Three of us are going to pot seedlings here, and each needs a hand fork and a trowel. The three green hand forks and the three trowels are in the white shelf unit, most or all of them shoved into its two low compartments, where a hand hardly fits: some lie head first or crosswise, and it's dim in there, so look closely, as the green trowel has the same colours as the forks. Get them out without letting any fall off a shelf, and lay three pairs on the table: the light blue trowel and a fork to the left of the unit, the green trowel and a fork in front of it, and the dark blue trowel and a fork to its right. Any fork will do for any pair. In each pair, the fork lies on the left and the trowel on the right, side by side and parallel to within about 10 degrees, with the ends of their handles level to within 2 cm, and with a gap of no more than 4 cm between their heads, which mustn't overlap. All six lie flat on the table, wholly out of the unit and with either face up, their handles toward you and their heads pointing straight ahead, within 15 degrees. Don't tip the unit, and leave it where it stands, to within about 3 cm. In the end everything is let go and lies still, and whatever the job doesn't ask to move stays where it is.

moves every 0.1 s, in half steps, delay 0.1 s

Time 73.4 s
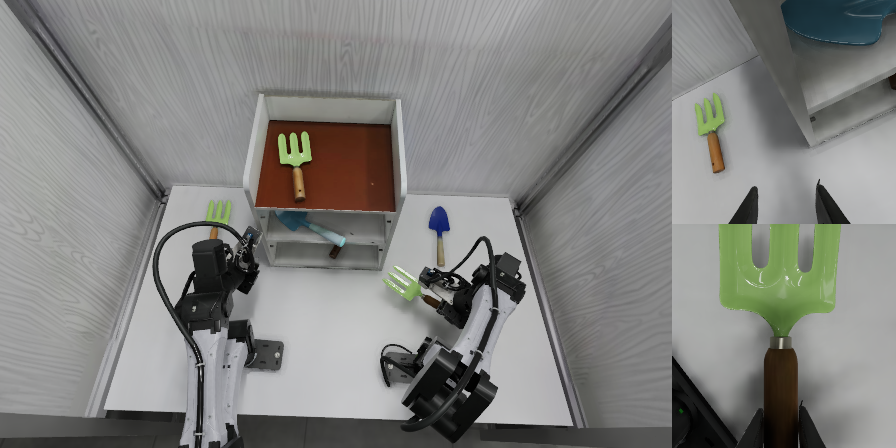C560 R570721319482596520566497575021 L452702341517566573583530453034

R530476545497554484500 L519498494510516537494
R520478559500556488500 L518494500512514536494
R508484568502558491500 L520490508516512538494
R499488574505560493500 L522484516520508537494
R500496549501548496500 L504490518514498528494
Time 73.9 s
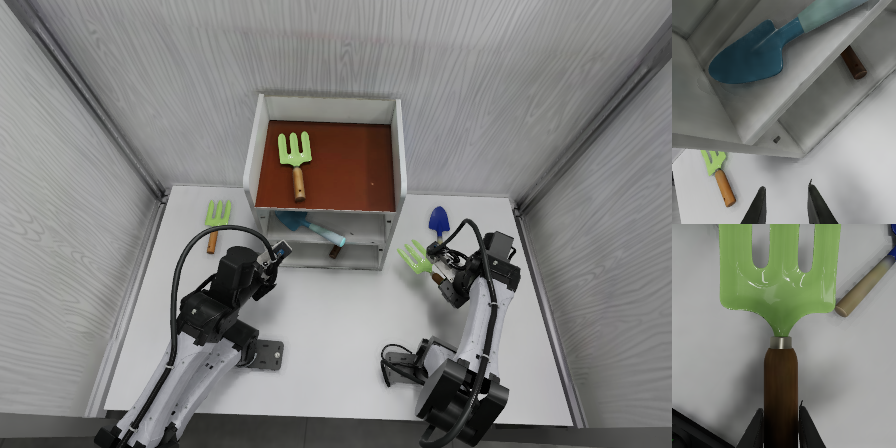C560 R572715333495596527583489554021 L464700340523564574560550438023

R498500551501548496500 L505488524516496527494
R495500564507546493500 L520482529518502527494
R496500560507540493500 L523486524515504525494
R496506558507544494500 L521486524515502525494
R494508569511546494500 L526478527519504525495
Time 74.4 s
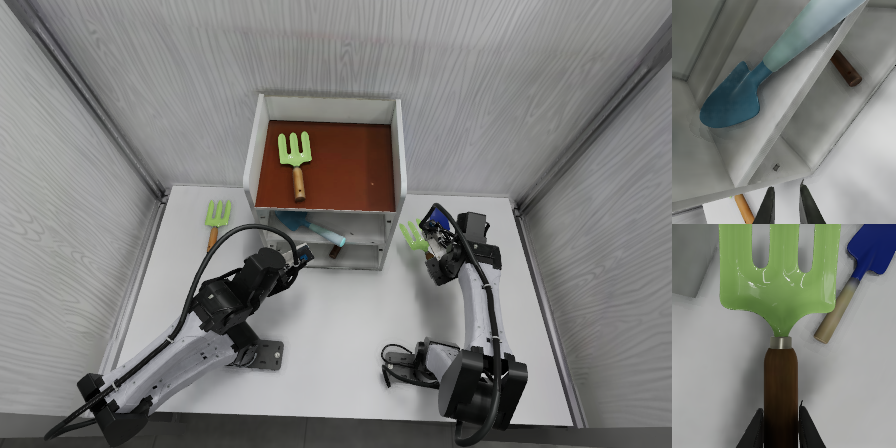C560 R568716344502595532593487534021 L471699343521561577548562438012

R493508565511540494500 L524480526517502523495
R492518561511542494500 L519480523517502523495
R491526565514542491500 L517474523516500519495
R492530561513540491500 L515472523516500517500
R495550544508536490500 L506476517513498512500
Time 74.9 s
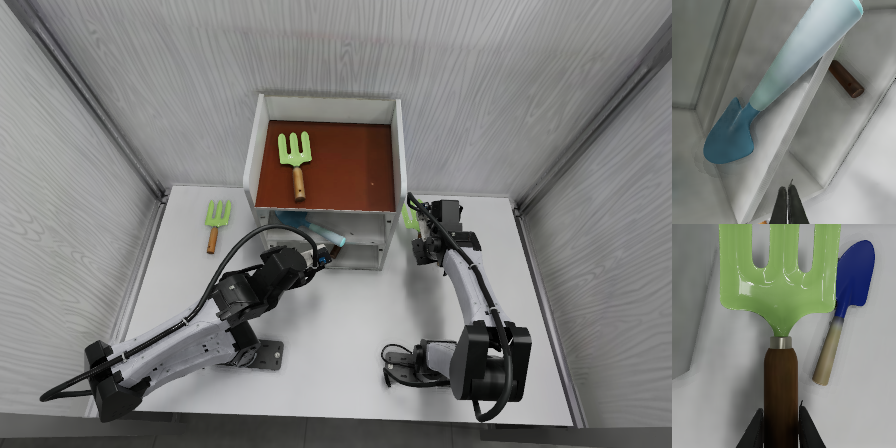C560 R563718360508591541598485513021 L478699346519558579536571439000

R501558533506532491500 L497478513510496508500
R502566520502528491500 L494476511509496504500
R505566505498524490500 L494478509509496502500
R506548499498518490500 L494478509509496502500
R509544492496514491500 L494478509507496503500
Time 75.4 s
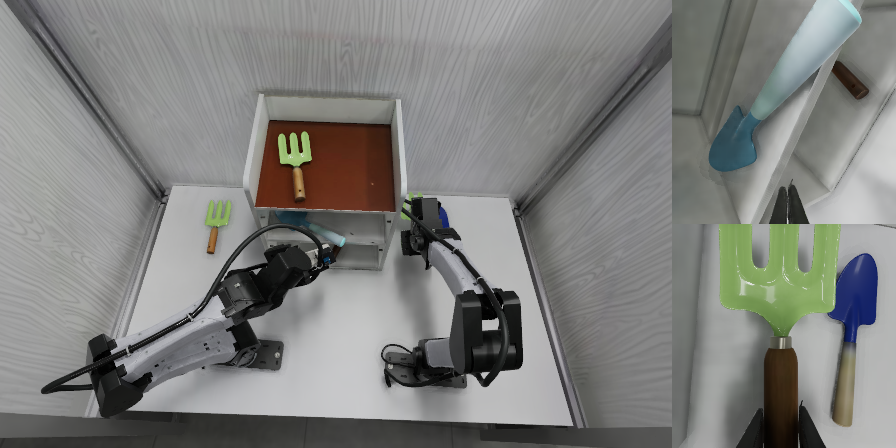C560 R560726367514589544599485499021 L478698347518557580533573441000

R511542492498510490500 L495482507506496501500
R510546490496508489500 L497488505
R509544486494506489500 L496498503
R509540486496506489500
R510538488496506489500
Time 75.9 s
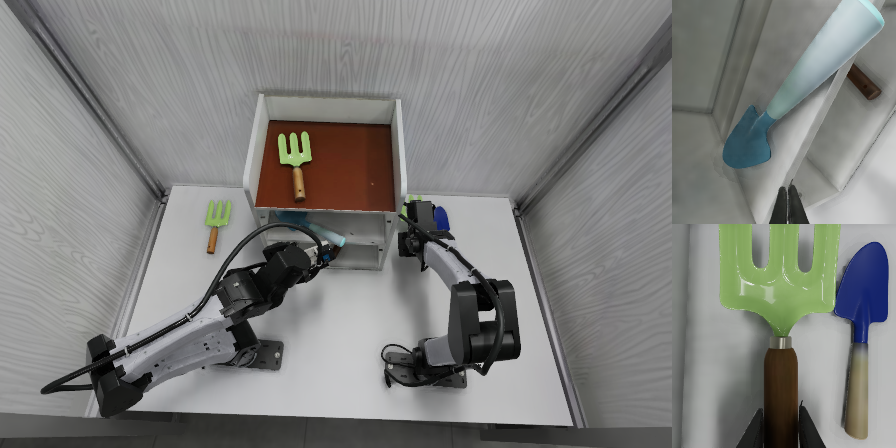C560 R560730368515588544599485496021 L478696348516555582534575443000

R509538486496506489500
R509538486496504489500
R511532485496504491500
R511526485496504491500
R511522485496504491500
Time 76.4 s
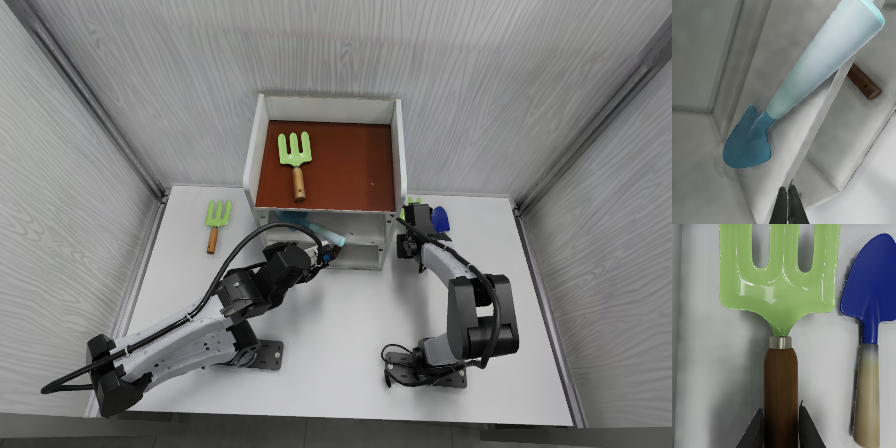C560 R560733368516588545599485496021 L478696348516555582534575443000

R511520485496504491500
R511522485496504491500
R511522485496504491500
R510518488496504491500
R507508494496502493500
R504502499
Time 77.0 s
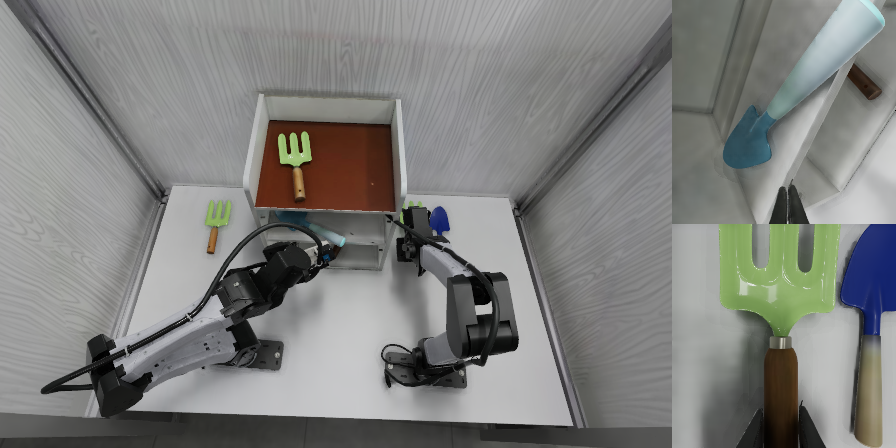C560 R561736366520588543598481494021 L478696348516555582534575443000

hold
hold
hold
hold
R498504498496498501500 L505502513
R495510495492498502500 L509506525
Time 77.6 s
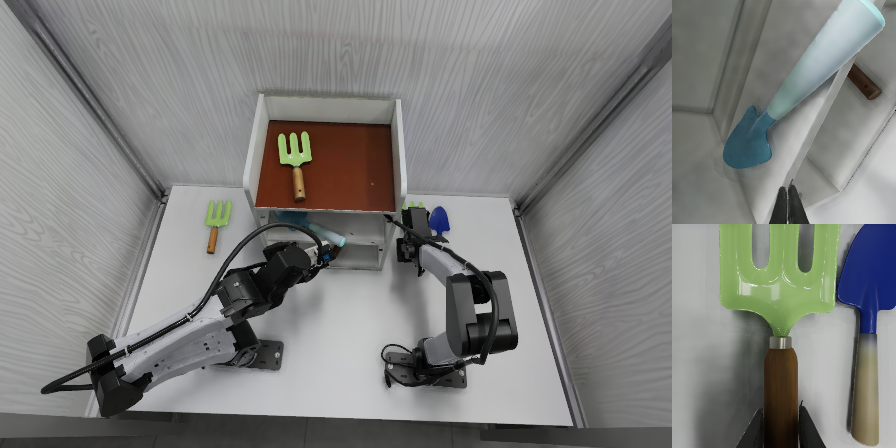C560 R562736366521588542598480494021 L479695349517554583535575444000

R495518495490498502500 L510512531
R494518501495498503500 L510514531497502505500
R495516505 L512514528497504505500
R493514507 L512512526496504503500
R495510503 L511508524
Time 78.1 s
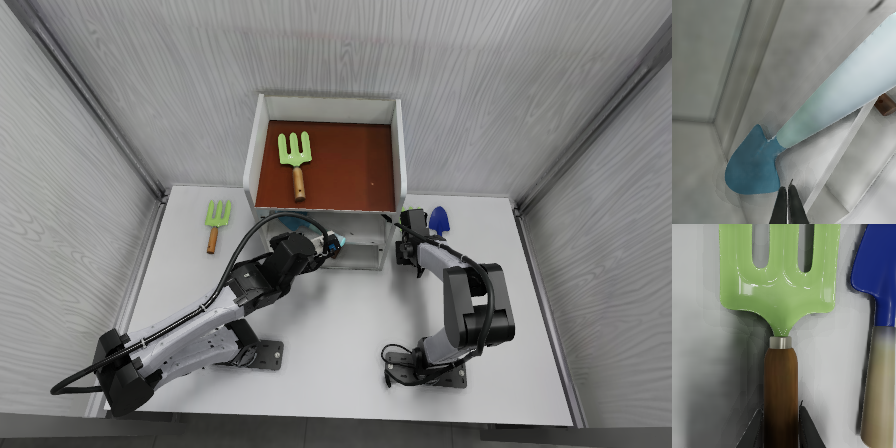C560 R562740366521590539598479495021 L481696356516554583535575444000

R495510497 L513504522
R495506495 L512502520
R495506497 L508502519
R495506497 L506502517
R495506495 L508500517
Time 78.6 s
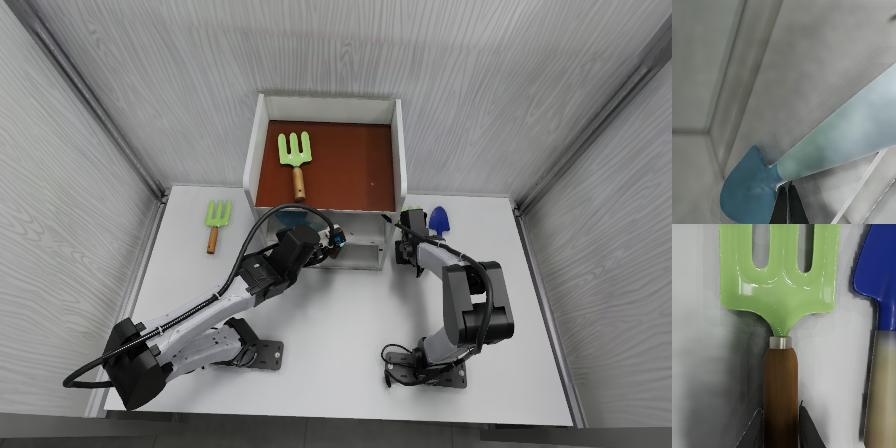C560 R562740366521590539598479495021 L484698360516555582534575443000

R495504497 L510498518
R496502499 L510502516
L510502516
L510502516
L510500516
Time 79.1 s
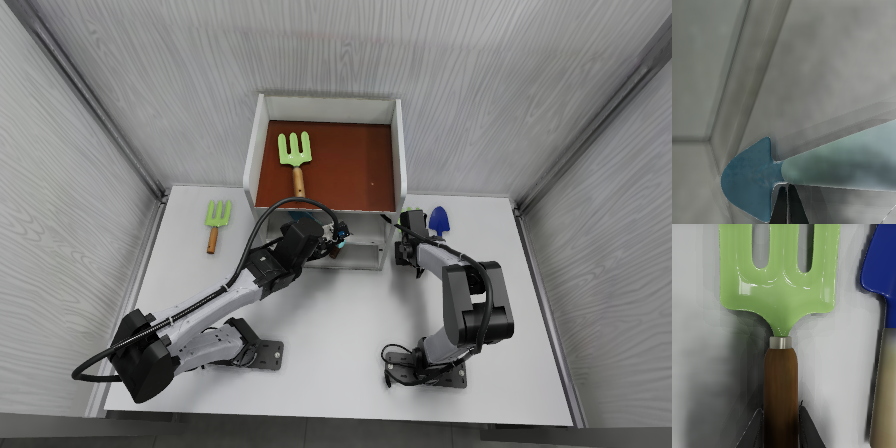C560 R561741365520590538598480496021 L486698364516555582534575443000

L510500516
L511500516
L511500516
L513502516
L513502516
